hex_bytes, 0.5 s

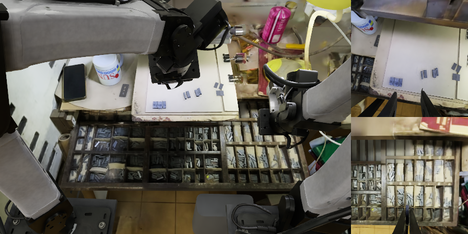R 249 603 373, -2 88 47, 100 3 0, 4. L -17 432 414, -8 83 55, 99 0 15, 30. Camera 556, -1 83 55, 100 2 0

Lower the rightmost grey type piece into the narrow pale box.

6A5821A8D80181F80DFFF70AA4A9BB82284A7A8B01
